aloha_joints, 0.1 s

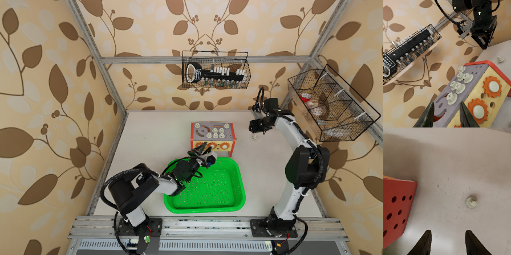R joints 0 110 98 -52 -7 -12, 470 -285 155, 44 13 -89, 24 -97 -3, 43. L joints -51 97 31 75 -14 46, 313 -8 212, 80 -59 14, -35 -64 -68, 33. Camera -112 57 875, 63 2 -77, 1 -100 -1
[-0.881, 1.687, 0.532, 1.313, -0.240, 0.797, 0.35, -0.003, 1.915, 1.717, -0.908, -0.130, -0.210, 0.45]

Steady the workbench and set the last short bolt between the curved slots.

[-0.881, 1.687, 0.532, 1.313, -0.240, 0.797, 0.36, -0.037, 2.017, 1.809, -0.983, -0.087, -0.166, 0.46]
